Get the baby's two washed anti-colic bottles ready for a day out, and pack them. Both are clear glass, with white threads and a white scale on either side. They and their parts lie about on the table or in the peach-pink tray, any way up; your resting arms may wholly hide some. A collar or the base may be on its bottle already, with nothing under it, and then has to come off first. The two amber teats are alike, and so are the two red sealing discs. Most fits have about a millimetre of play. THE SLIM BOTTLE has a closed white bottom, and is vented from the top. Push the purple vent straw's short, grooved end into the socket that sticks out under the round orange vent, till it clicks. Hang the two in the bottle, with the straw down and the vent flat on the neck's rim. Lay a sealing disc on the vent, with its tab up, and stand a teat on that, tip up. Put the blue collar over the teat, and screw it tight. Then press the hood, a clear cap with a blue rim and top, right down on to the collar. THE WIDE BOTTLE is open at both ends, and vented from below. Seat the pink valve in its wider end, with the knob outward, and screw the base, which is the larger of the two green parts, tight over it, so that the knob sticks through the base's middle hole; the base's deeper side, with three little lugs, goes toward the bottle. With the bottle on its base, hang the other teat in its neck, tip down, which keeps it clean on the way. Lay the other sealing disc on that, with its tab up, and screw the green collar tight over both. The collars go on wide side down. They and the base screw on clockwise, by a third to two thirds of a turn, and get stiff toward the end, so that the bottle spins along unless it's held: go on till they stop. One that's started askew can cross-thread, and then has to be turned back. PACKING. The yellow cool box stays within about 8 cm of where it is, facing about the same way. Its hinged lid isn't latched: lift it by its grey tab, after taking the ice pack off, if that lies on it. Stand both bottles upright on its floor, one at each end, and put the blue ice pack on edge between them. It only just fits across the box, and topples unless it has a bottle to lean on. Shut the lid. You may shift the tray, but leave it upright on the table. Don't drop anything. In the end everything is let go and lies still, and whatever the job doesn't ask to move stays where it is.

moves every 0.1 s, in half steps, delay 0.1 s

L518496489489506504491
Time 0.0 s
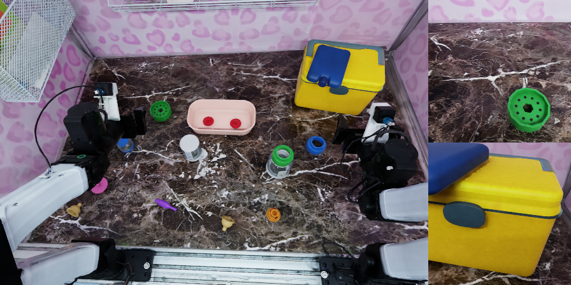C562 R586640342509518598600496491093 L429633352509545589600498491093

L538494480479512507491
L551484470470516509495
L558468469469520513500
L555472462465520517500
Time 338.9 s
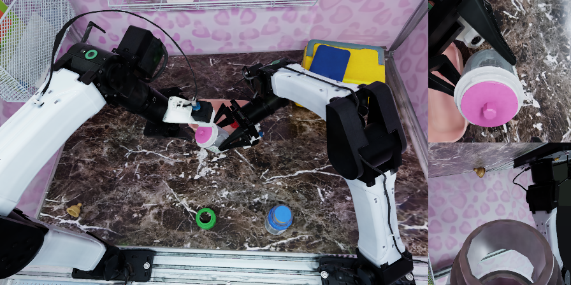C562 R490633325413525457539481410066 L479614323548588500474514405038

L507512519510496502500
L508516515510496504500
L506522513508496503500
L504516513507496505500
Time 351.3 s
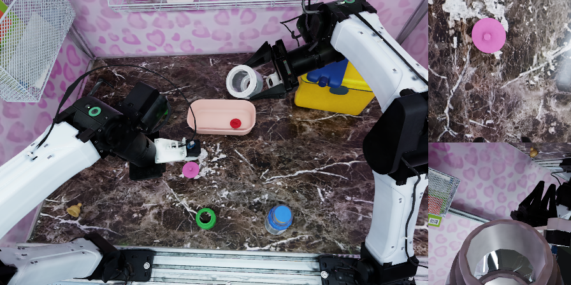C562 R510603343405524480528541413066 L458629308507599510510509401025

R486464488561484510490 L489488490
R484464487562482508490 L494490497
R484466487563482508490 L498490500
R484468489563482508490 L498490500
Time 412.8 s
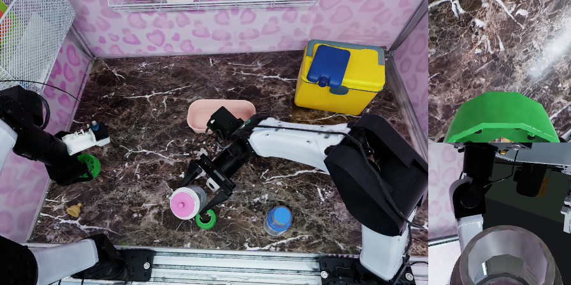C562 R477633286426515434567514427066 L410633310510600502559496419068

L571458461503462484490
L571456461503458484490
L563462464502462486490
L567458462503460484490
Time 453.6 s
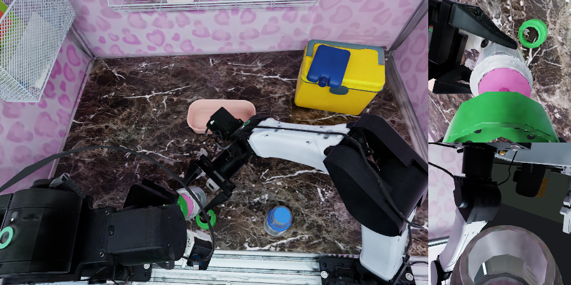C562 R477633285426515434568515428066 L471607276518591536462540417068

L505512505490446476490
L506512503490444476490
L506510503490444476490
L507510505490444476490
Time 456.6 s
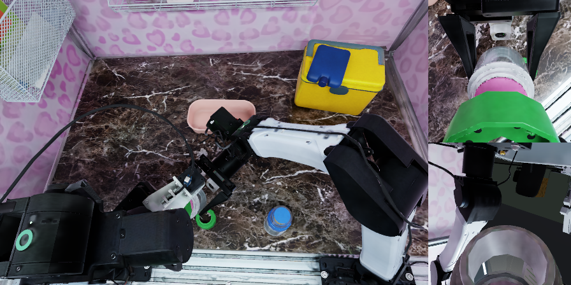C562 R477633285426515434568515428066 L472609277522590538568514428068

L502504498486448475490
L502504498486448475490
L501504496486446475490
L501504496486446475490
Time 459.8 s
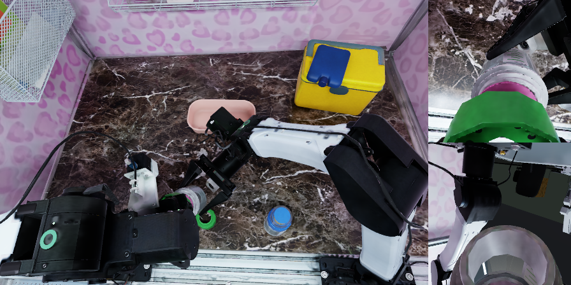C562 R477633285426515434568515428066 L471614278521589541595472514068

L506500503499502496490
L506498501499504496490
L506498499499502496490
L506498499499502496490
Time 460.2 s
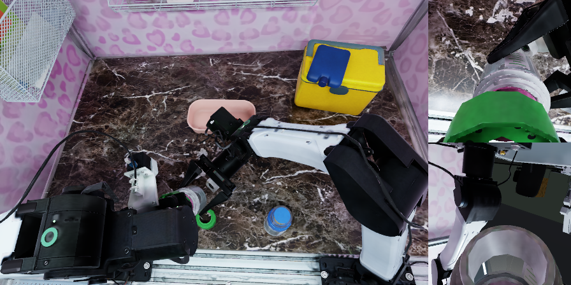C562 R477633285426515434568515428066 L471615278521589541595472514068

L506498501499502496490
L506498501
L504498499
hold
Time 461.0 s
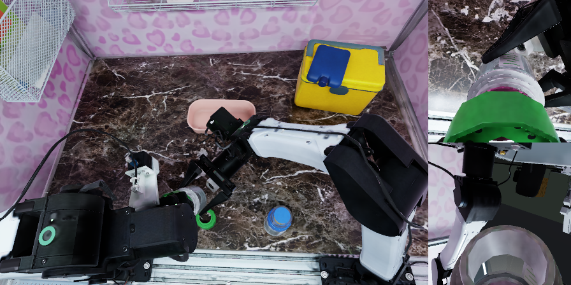C562 R477633285426515434568515428066 L472615278523589540594470513068

hold
L502504500
L506506503
L506504503
L504502503
hold
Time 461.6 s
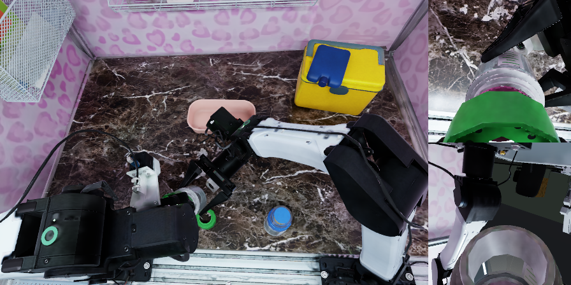C562 R477633285426515434568515428066 L472615278523589540594470513068

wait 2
L503504505
L503506507
L503506505
L504504503
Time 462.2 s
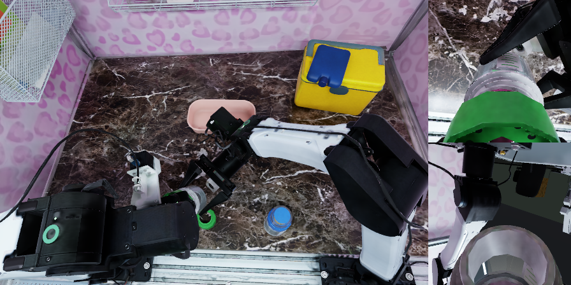C562 R477633285426515434568515428066 L472615279523589540594469513068

L504502501
hold
hold
L504508503
L503512505
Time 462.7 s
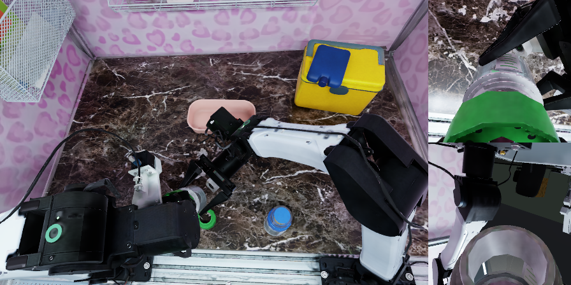C562 R477633285426515434568515428066 L472616279523589540594470513068

L503512505
L503512505
L505512507
L503510505
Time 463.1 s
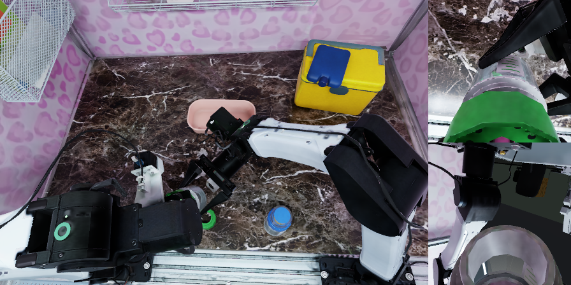C562 R477633285426515434568515428066 L473618280522589540595470513068

L505508505
L506508503
L505510505
L500500500
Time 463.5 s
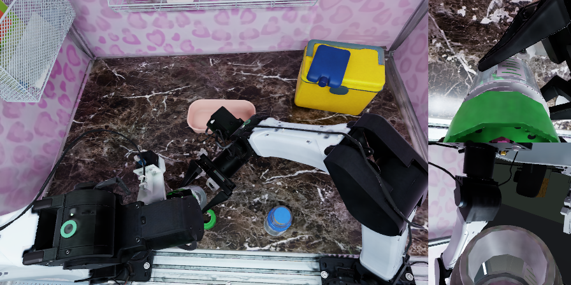C562 R477633286426516435567515427066 L473619281522589540594470513068

L500500500
R499498496
R499498496
L500500500
L500500502498500498490
L499500504
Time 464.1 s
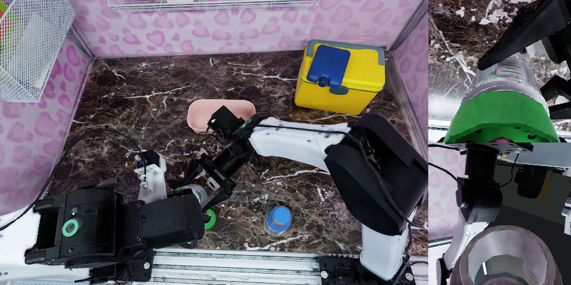C562 R477634286426516435567515427066 L473619281523589540594470513068

L501498504
L501498504
hold
L501498504
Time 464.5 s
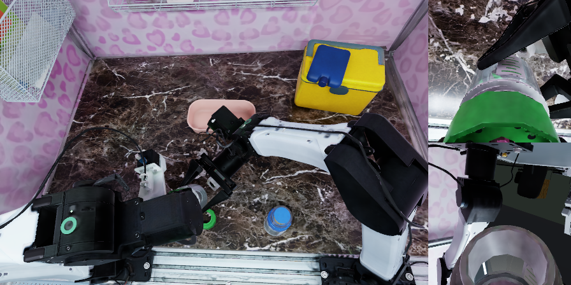C562 R477634286426516435567515427066 L473619281523589539594470513068

hold
hold
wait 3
L502500502507522507490
L502500502513542518490
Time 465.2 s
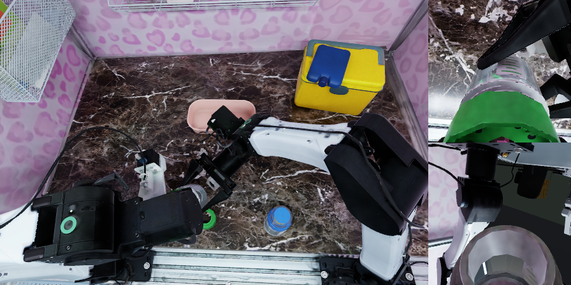C562 R477634286426516435567515427066 L473619281523589539595470512068

L502502502516560525490
L500504502519570531490
L500504502521576534490
R501502504 L500504500521578534490
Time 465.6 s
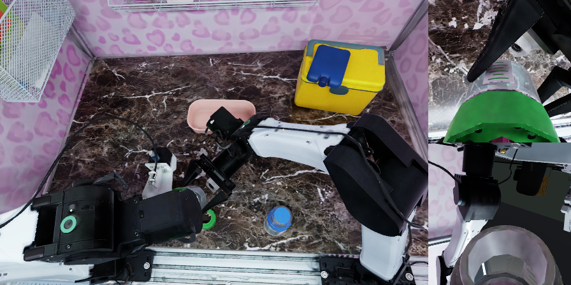C562 R477633285426515434567514428066 L473619282524589538597480486068

R503504507 L498504502521578536490
R503504507 L498504502521578536490
R503504507 L498504502523578536490
R503504505 L498506502523580536490
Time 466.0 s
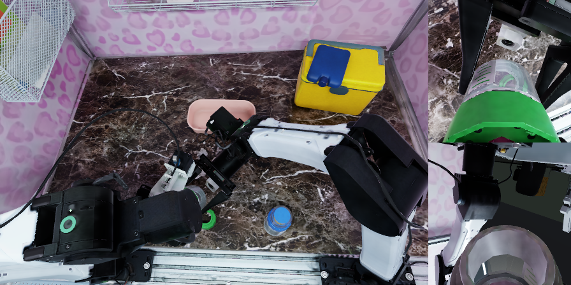C562 R477633285426515434567515428066 L474619282523590537587498451068

R501504504 L498506502523580536490
R501502504 L496506501520580538490
R501502504 L496506501520578538490
L496506501520578538490
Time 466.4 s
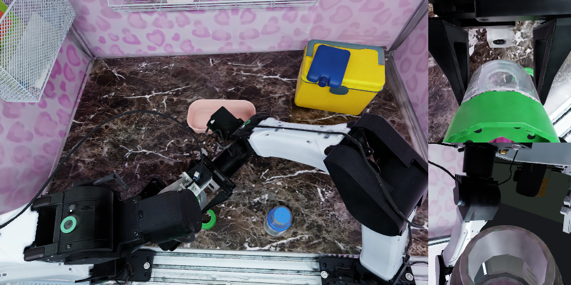C562 R477633286426515434567515428066 L474620282523590537562516423068

L496506499520578538490
L494506499520578538490
L494508501520578538490
L494508501520578538490
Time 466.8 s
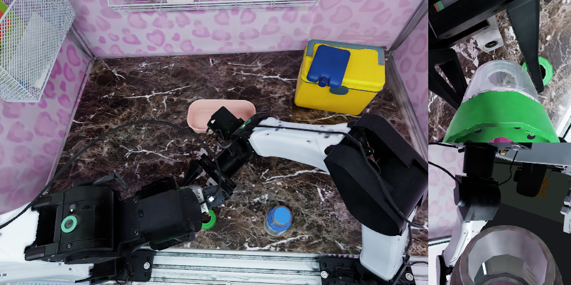C562 R477633286426515435567515427066 L474620282522591536526531408068

L494508501520578538490
L494508501520580538490
L494508501520580540490
L494508501520578540490
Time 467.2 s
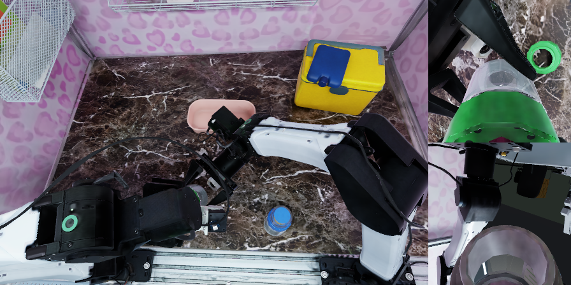C562 R477633286426516435567515427066 L474620282520591537485540410068

R496498497 L494508499520578540490
R496498497 L492508499520578540490
R496498497 L492508501520578540490
R496498497 L494510501520578540490
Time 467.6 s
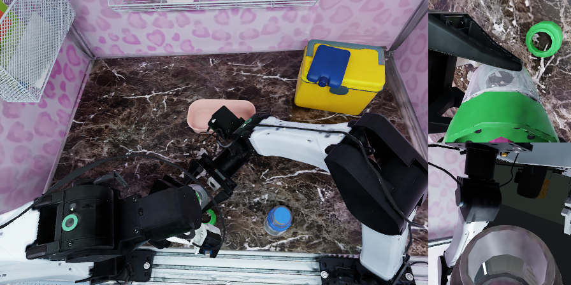C562 R477633286426516435567515427066 L474620282519590538447542426068

R498498498 L494510501520578540490
R498498498 L494510501520578540490
R498498498 L494510501520578540490
R498498498 L494510501520578540490
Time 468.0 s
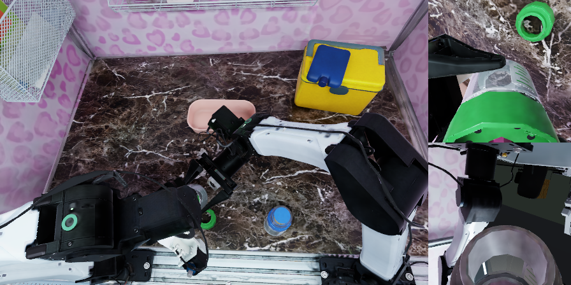C562 R477633287426516435567515427066 L474620282518590540418536455068

R499498496 L496512501520578540490
R499498496 L496512501520578540490
L496512501518578539490
R499498496 L495514503520578540490
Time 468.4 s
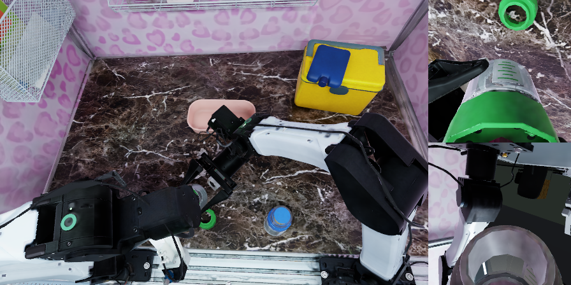C562 R477633287425516435567515427066 L474620282518589541403524492068

R499498496 L496514501513556531490
R499498496 L498514502509536522490
R501498496 L498512502504518513490
R501498496 L496512501503510509490
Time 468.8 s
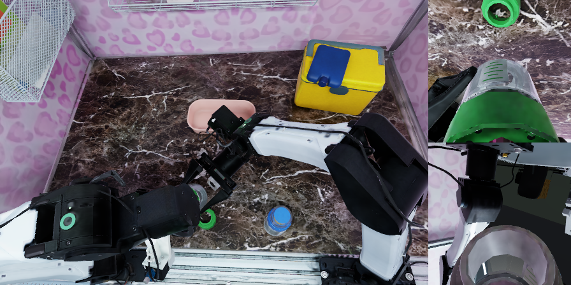C562 R477634287425516435567514427066 L474620282519589542403512519068

R501498496 L496512501501504508490
R501498496 L496512501501502506490
R501498496 L496512501
R501498496 L496512501
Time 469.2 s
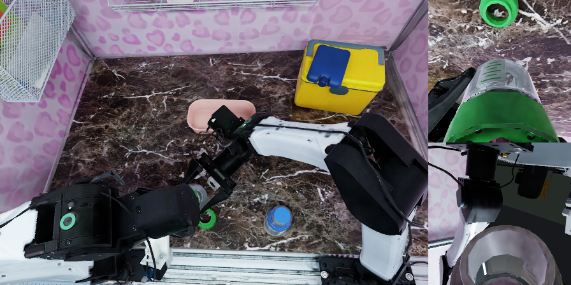C562 R477634287425516435567514427066 L474620282519589542403511521068

R499498496 L496508499
R501498496 L494502497
L494502497
R501498496 L493496495
L491492492
L491490492
L491486494
R501502504 L489482494
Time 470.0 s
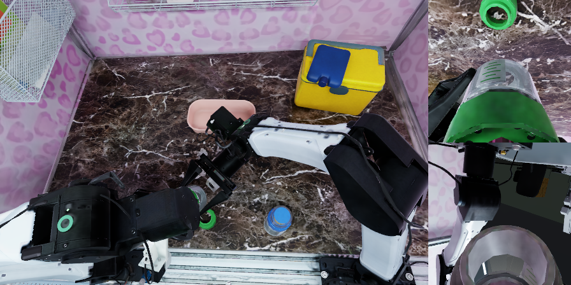C562 R477633286426515434567515428066 L474620281519589541403510523068

R501504504 L489484494
R501506506 L487482494
R503510509503504494490 L485480493
R502512511503504492490 L487482494
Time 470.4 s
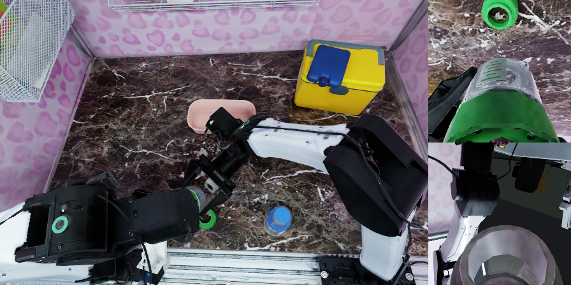C562 R477632285427512433568515428066 L474618280519589541403510523068

R502514511503504492490 L485482495
R502514511503504492490 L486484496
R502514511503504492490 L488486496
R503514509503504492490 L490488496
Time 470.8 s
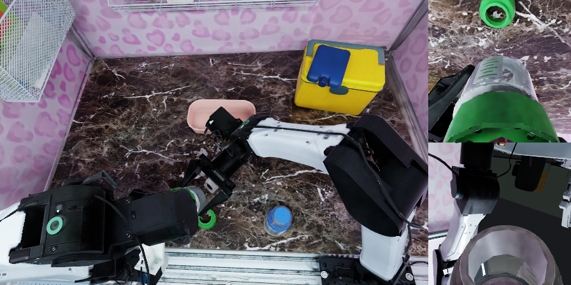C562 R477631285427512433568515428066 L473617280518589542403509522068

R501512506503504494490 L491490494
R501508506 L493490495
R501504504 L495490495
R502504502 L497492495
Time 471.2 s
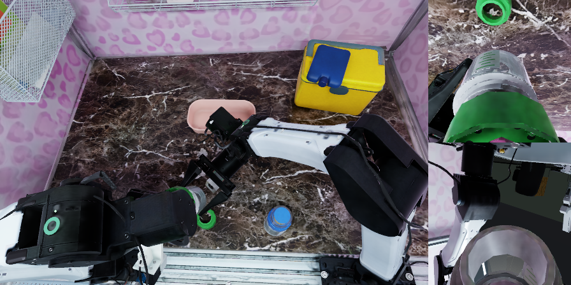C562 R477633285426515434568514428066 L472616280517589543403508521068

L497498495
L499500496
hold
hold
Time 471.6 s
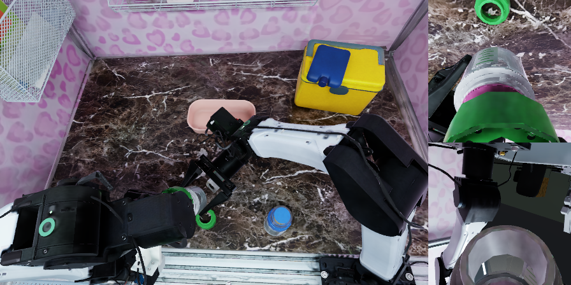C562 R477634285426516434567514427066 L471615280516589543403508521068

R500496500
R500496498
R500496498
R500496498
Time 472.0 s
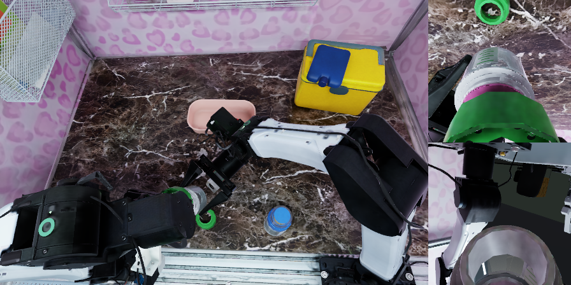C562 R477634286426515435567514427066 L471615280516589543403508521068

R500494500
R500494500
R500494500
R500494500
R500494500
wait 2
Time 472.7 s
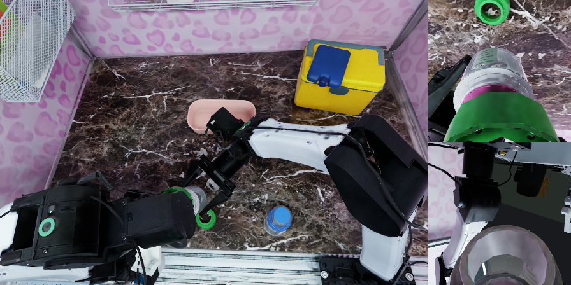C562 R477633285426515435567514427066 L471615280516589543403508521068

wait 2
L496480489498496498490
L491458480497492495490
L485452477495484493490
L479462480493474493490
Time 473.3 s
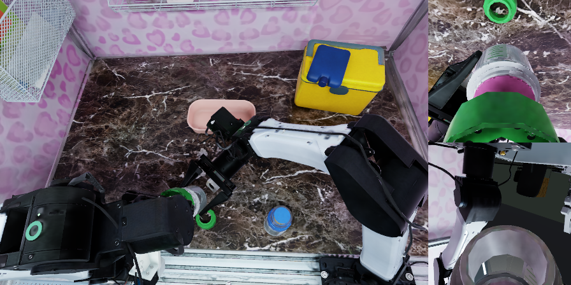C562 R477633285426515435567514427066 L473610278520589542403512521068

L474484488491462494490
L476496496489456492490
L481502503490450488490
L485504504490448484490
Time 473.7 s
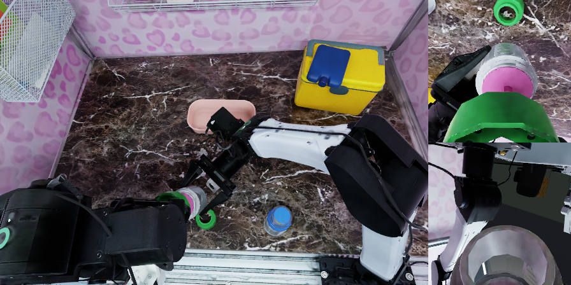C562 R477633285426515435567514427066 L472607275519590540402518506068

L491504505489446480490
L493504505489446480490
L493504505489446480490
L493506505489446480490
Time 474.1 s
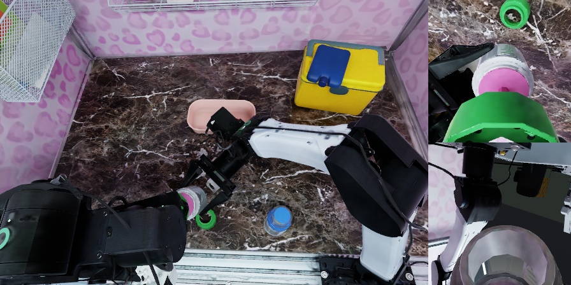C562 R477633285426515435567514427066 L471607275518590539406527481068

L495506505489444478490
L495508505489444478490
L495508505489444478490
L495510505489444480490
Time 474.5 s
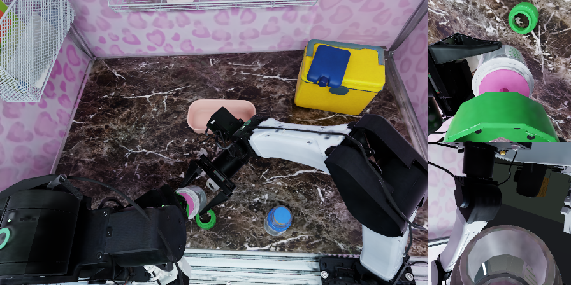C562 R477633285426515435567514427066 L471607275518591538417535457068

L495510505489446480490
L497512506489446480490
L497512506489446480490
L497512504489444478490
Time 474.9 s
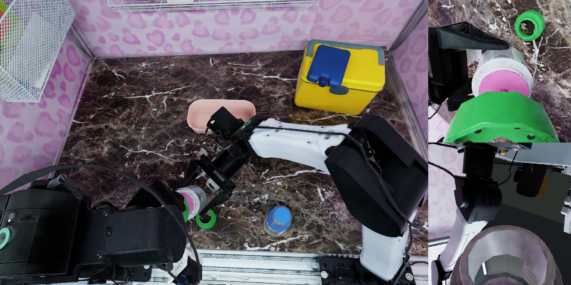C562 R477633286426515435567514427066 L471607275519591537434540436068

L499514504489444478490
L499514504489444478490
L499512506489446478490
L501510506489446478490
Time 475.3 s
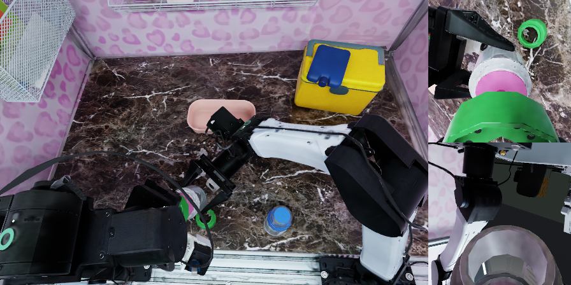C562 R477633286426515435567514427066 L471607275519591536457541420068

L501512504489446478490
L501512504489446478490
L501512504489444478490
L501512504490444476490
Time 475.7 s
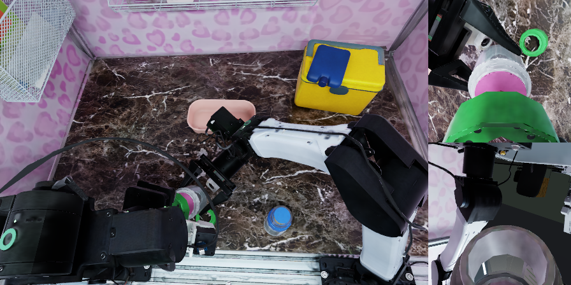C562 R477633286426515435567514427066 L471607275519591536482539410068

L501512504493458483490
L501510504496474489490
L501508506499486494490
L499508506500492498490
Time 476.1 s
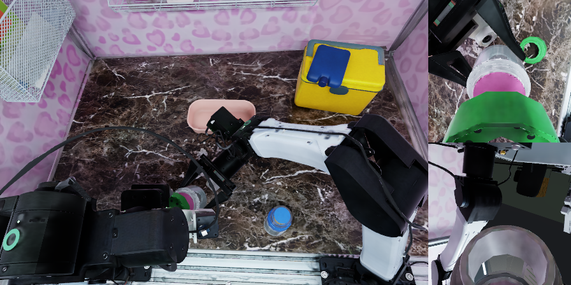C562 R477633285426515435567514427066 L472608275520591536501536407068

L499508504502494498490
L499508504
L499506504
L499502506
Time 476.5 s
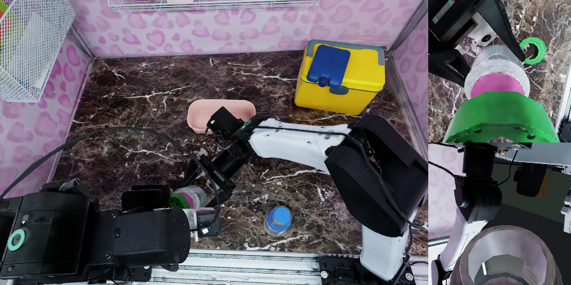C562 R477633285426515435567514427066 L472609275519591536504536407068

L499498504
L499498504
L497498504
L497498504
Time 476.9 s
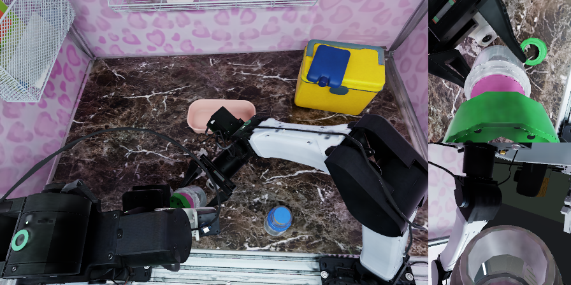C562 R477633285426515435567514427066 L472609276519591536505536407068

hold
hold
hold
hold
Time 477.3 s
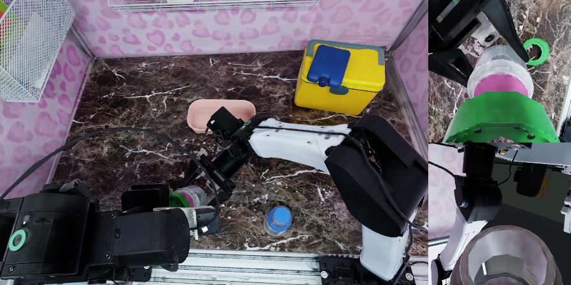C562 R477633285426515435567514427066 L472609276520591537505537407068

L500502500495486495490
L500502500492472489490
L502502498489460482490
L503504496487456480490
L502504498487452478490
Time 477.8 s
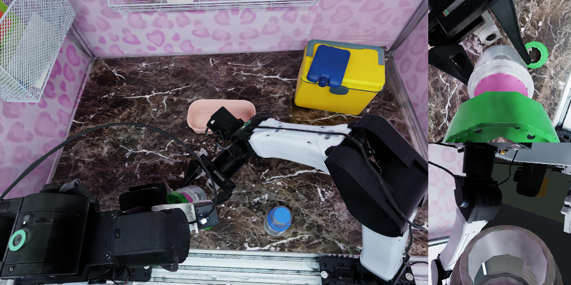C562 R477633285426515435567514427066 L472609276520591537518534408068

L502506498485450477490
L502504498485448477490
L502504498486448475490
L503504496486448475490
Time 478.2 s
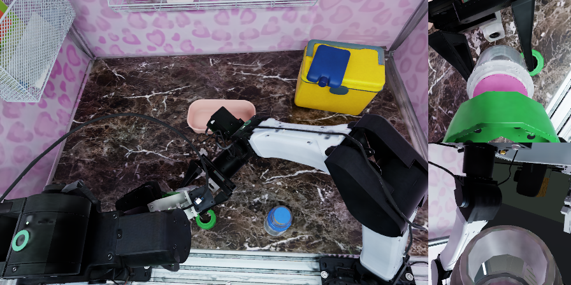C562 R477633285426515435567514427066 L472609276521590537542526413068

L502506498486448475490
L502504498486448475490
L502504498485448477490
L502502498485448477490
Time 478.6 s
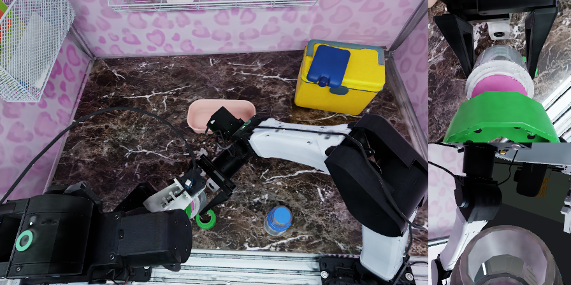C562 R477633285426515435567514427066 L472610276522590537565515425068

L502504498485448477490
L502504498485448477490
L502506498485448477490
L502506498485448477490
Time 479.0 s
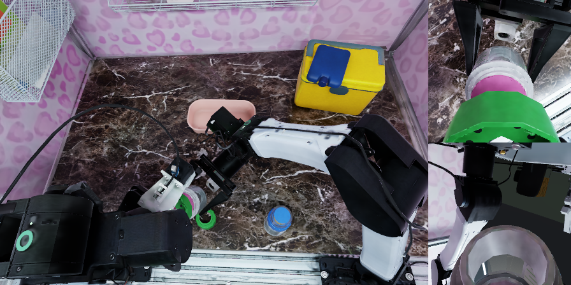C562 R477633285426515435567514427066 L472610277523590538582503443068

L503508496485448477490
L501506496485448477490
L500506498485448477490
L500506498485448477490
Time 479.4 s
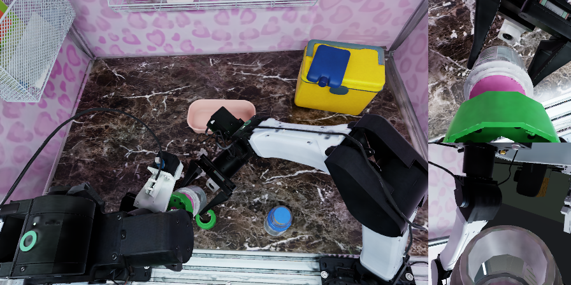C562 R477633285426515435567514427066 L472611277524589539593490466068

L500506498485448479490
L500506498485450479490
L498506498485452479490
L498506498486458484490
